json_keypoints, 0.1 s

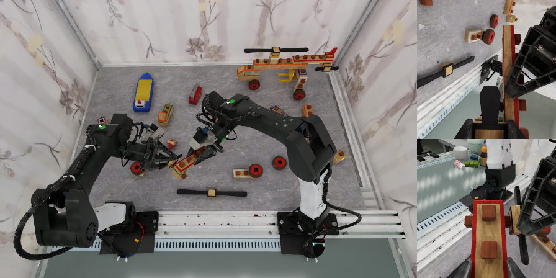R 170 77 180, -62 70 -36, 72 69 9, 31. L 167 145 178, -5 -91 -42, 16 -42 89, 30. Camera -127 9 879, 47 2 -88, 1 -100 -2
{"right": {"points": [244.7, -6.3, 223.8, 152.0, 59.8, 178.1, 188.7, 94.8, 182.6]}, "left": {"points": [173.8, 254.3, 228.1, 171.4, 134.8, 200.8, 163.5, 155.9, 155.6]}}

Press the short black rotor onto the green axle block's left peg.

{"right": {"points": [255.0, 0.3, 231.4, 177.3, 81.1, 187.4, 191.7, 94.5, 191.2]}, "left": {"points": [161.7, 254.7, 226.5, 156.9, 139.0, 193.2, 152.3, 146.2, 175.1]}}
